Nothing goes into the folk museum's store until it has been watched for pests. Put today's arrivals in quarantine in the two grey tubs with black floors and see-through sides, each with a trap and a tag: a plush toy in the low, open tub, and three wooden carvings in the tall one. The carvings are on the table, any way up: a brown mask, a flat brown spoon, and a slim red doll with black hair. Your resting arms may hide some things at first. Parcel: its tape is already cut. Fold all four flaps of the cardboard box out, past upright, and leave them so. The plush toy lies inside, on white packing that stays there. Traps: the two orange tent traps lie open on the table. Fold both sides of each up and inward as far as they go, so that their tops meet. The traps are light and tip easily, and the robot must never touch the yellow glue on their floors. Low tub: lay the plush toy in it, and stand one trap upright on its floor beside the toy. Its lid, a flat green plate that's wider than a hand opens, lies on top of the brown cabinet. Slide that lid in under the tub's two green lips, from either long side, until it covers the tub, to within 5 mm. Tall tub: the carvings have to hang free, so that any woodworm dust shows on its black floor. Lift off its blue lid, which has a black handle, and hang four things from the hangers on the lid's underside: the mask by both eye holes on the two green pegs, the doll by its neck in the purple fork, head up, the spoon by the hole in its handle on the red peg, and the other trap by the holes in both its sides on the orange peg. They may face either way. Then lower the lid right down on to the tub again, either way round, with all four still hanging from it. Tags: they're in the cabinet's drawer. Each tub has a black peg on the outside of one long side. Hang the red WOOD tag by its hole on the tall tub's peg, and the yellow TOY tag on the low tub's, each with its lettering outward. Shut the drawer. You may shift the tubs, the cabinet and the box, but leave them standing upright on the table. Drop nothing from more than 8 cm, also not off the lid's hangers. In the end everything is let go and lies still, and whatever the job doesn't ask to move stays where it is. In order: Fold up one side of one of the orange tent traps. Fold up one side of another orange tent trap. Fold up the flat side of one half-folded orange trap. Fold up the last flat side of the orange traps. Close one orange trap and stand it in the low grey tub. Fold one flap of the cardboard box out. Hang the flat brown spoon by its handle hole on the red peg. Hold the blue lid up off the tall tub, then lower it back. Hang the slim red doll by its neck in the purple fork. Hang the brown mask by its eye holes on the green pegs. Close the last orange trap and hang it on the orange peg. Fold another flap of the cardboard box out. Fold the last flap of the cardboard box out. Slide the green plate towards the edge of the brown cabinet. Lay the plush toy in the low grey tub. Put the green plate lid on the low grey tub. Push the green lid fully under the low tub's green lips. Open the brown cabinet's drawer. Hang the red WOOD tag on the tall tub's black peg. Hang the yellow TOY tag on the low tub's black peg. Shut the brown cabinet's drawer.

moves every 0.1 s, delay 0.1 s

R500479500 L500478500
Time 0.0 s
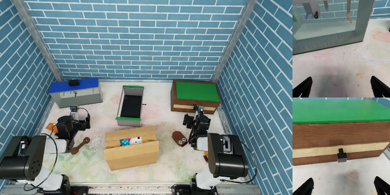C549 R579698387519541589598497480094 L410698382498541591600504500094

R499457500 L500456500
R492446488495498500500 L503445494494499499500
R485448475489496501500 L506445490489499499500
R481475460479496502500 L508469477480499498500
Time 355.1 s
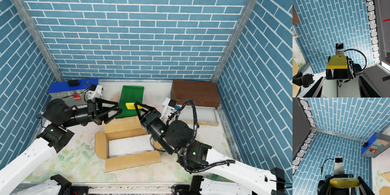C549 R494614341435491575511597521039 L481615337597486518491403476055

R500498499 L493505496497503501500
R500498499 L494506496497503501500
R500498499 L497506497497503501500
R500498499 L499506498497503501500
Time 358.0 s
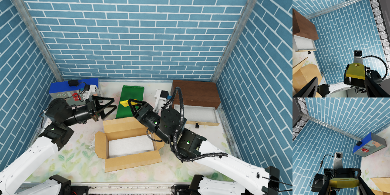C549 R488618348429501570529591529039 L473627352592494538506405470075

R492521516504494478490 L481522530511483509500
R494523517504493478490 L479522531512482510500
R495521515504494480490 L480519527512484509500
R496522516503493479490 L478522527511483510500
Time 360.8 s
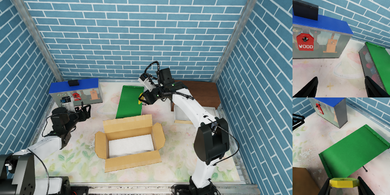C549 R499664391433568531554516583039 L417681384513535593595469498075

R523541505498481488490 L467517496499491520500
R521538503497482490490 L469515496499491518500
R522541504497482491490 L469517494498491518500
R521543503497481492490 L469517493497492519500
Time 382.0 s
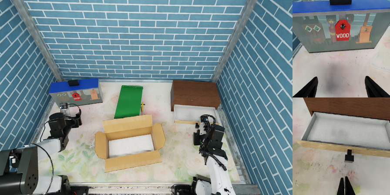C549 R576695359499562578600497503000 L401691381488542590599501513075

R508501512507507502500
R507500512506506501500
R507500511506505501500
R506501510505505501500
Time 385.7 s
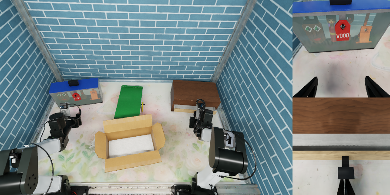C549 R579706389504562578600501494000 L401691381488542590599501513075

R503483521506500499500
R503482522506500499500
R503483520506500499500
R502483517506500499500
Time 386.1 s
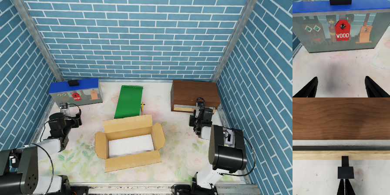C549 R580706391504562578600501494000 L401691381488542590599501513075

R502485514506500499500
R502485513506500499500
R502485513505500499500
R502484513505500499500
R502484513505500499500
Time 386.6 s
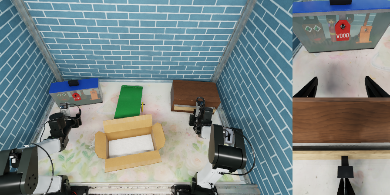C549 R580705392504561579600501493000 L401691381488542590599501513075

R502486511505500499500
R501491507504500499500
R500497501
hold
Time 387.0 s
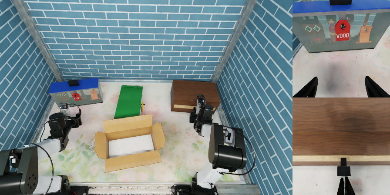C549 R580702395505558581600501493000 L401691381488542590599501513075

hold
R500498489
R500495478
R494486472502495500540
R489480470503489501540
R482485476503482501540
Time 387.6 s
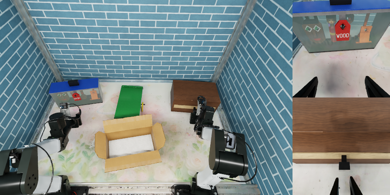C549 R579694392503552585600501496039 L401691381488542590599501513075

R477499477501478502536
R472511477499475502528
R470512477500473503511
R470504479503472503500
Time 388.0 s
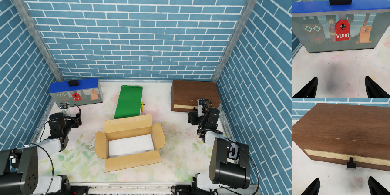C549 R575691389489548587599501512074 L401691381488542590599501513075

R469498481506472502500
R469497482507473502500
R471498482506475502500
R476500482504478502500
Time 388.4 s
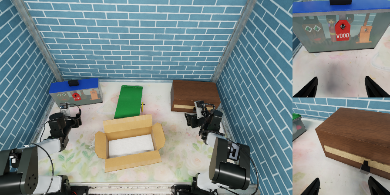C549 R568689386467541585593501536075 L401691381488542590599501513075

R482504484501484502500
R484506484500486502500
R484507485500487503500
R485507485500487503500
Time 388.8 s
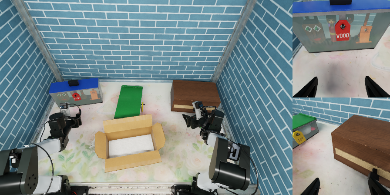C549 R564687385456536582588499547075 L401691381488542590599501513075

R485507485500487503500
R486509485499487503500
R489510486498490503500
R492511487497493502500
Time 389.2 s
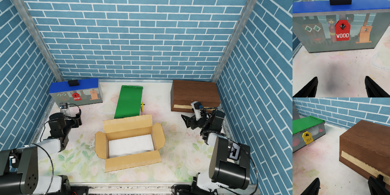C549 R562686383449533579584497555075 L401691381488542590599501513075

R494510489496495502500
R495511489496496502500
R495511489495496503500
R496511490495497503500
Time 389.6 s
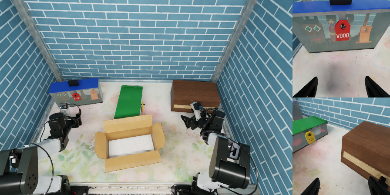C549 R561685383447532579582496557075 L401691381488542590599501513075

R496511490495497503500
R497511491495498502500
R497510493496499502500
R498508495496500501500
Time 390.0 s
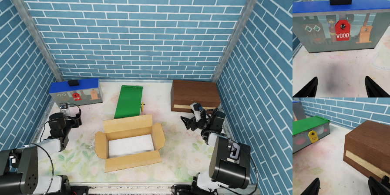C549 R560686381445533577581499559075 L401691381488542590599501513075

R499504498
hold
hold
R501499501
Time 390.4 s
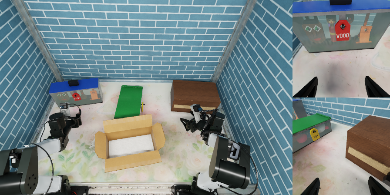C549 R560688380445535575581502559075 L401691381488542590599501513075

R501499502
R501499502
R501499501
R502499502
R502499502
R501499501
R501499501
R501499501
R501499501
R501499501
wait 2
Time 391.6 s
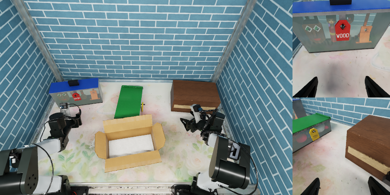C549 R560688380445535576581501558075 L401691381488542590599501513075

hold
hold
hold
hold
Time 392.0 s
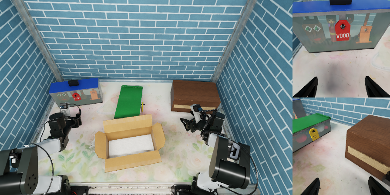C549 R560689380445535576581501558075 L401691381488542590599501513075

hold
hold
hold
hold
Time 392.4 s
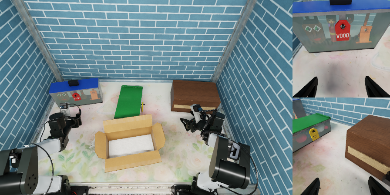C549 R560688380445535576581501558075 L401691381488542590599501513075

hold
hold
hold
hold
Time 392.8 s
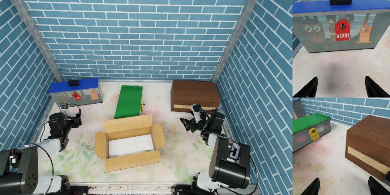C549 R560688380445535576581501558075 L401691381488542590599501513075

done
